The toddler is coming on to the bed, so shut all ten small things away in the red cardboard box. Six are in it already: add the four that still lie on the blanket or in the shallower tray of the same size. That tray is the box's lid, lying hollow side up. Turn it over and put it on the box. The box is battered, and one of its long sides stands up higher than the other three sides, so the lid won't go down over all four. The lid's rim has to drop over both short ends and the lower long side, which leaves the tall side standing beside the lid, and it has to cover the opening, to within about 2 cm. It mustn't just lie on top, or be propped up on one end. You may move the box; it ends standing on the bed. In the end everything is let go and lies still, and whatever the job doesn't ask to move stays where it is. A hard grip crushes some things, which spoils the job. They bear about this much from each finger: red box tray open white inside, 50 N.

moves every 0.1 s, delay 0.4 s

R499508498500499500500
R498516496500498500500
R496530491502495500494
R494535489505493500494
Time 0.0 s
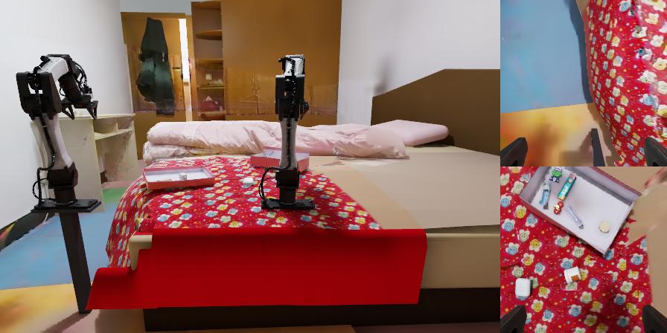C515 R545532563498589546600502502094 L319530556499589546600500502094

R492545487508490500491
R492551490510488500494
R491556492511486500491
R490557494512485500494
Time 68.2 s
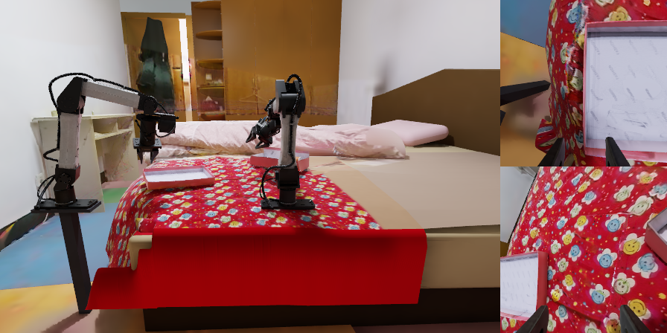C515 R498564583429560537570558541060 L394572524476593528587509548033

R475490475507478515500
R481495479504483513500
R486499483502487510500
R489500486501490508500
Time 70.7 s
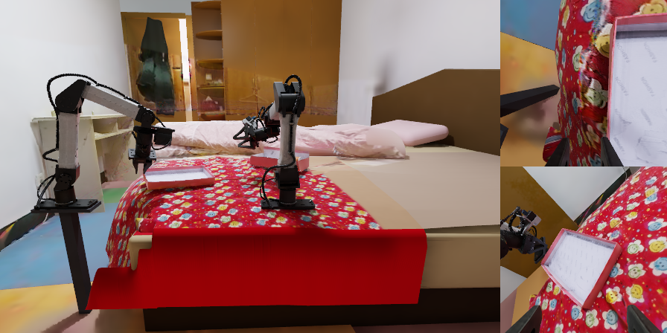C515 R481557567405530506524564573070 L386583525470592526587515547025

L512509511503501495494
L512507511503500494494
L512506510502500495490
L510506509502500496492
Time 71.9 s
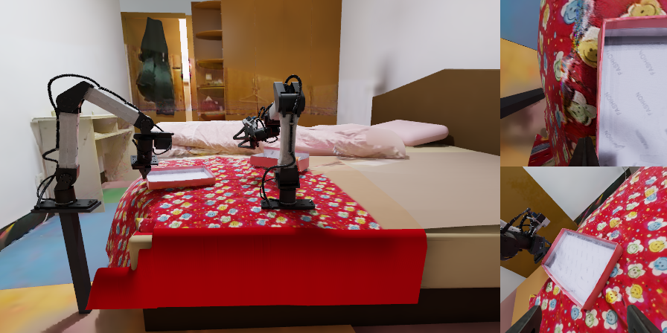C515 R481557567405530506525563573070 L387591529476593529588508547000

hold
hold
hold
hold
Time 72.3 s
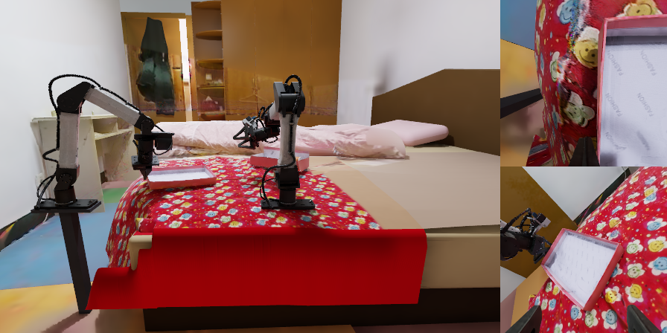C515 R481557567405530506525563573070 L388591530477593529588507546000

L499492499
L500483498
L501476498
L502468497
L504470494499500500521
L504476490498500501521
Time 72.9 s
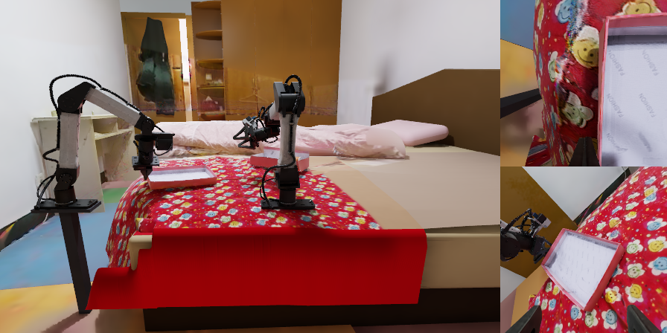C515 R481557567405530506525563573070 L389592530477593529588507546000

L506481488498499501536
L510484485498499500522
L507488486497499501511
L500492487497499503500
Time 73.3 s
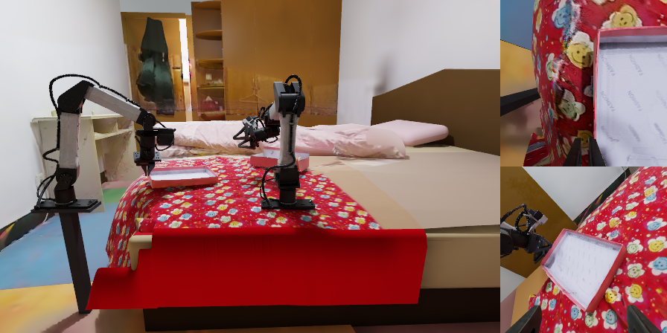C515 R481557567405530506525563573070 L391587531478593530588506546013

L496494489496499503500
L496493489496499503500
L496493489496500502500
L497493489497500502500
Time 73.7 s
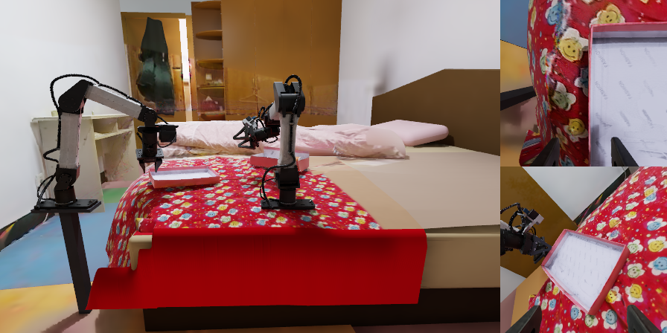C515 R481557567405530506525563573070 L394584530480593531588503547041

L496494490497500502500
L496495493
L497497496
L498498498
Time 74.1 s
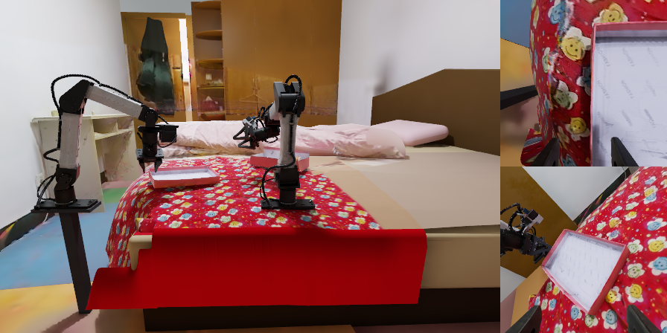C515 R481557567405530506525563573070 L394583529479593530588505547041

hold
hold
hold
hold
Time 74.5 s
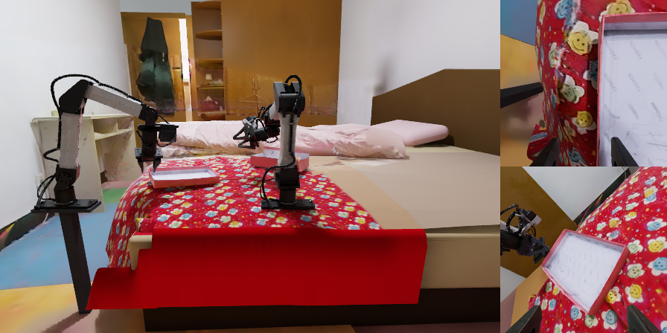C515 R481557567405530506525563573070 L393583527477593528588508547041

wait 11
L502502505
L504505508
L505509511499500499500
L506512514
L506516514
L505520513
L503523511
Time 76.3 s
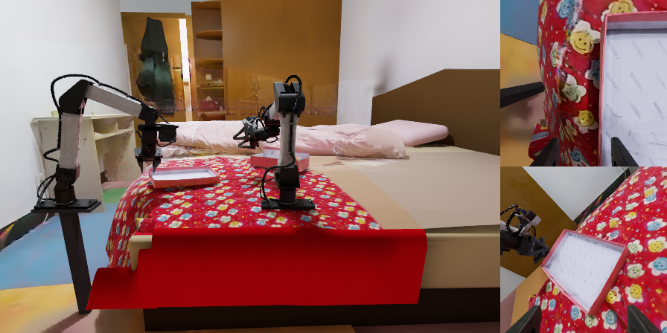C515 R481557567405530506525563573070 L393582527477593527588508547041

L501524510
L497526509
L494529508498500502500
L494527506497500503496
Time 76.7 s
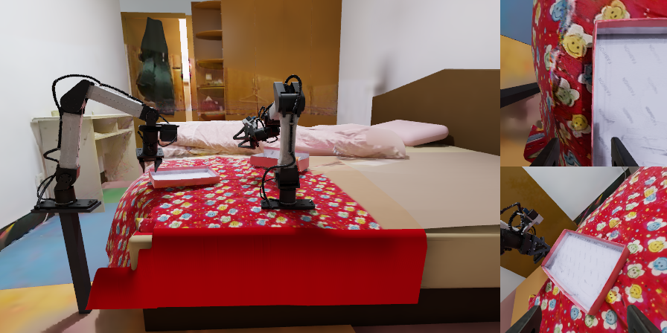C515 R481557567405530506525563573070 L395583530479594528588506547041

L495523505497500503500
L497519503498501503500
L496518502498501503500
L495518502498500503500
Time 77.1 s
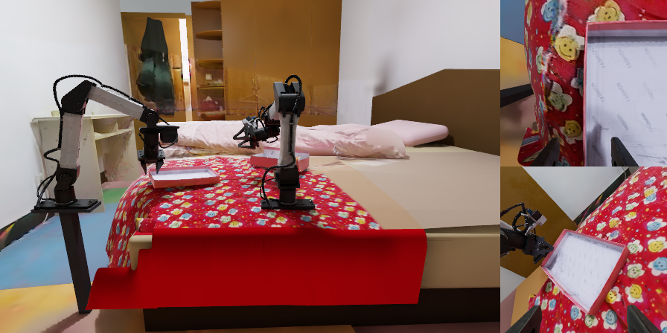C515 R481557567405530506525563573070 L395585531481594528588504547041

L494518502497500503500
L495515502498500503494
L497509502499500502494
L500503501499500500494
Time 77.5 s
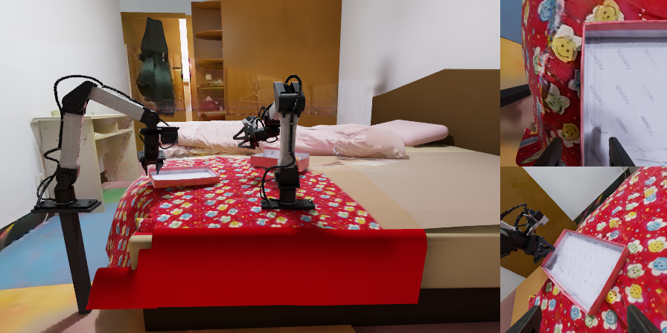C515 R481557567405530506525563573070 L395587532481594528588504547038

hold
hold
hold
hold
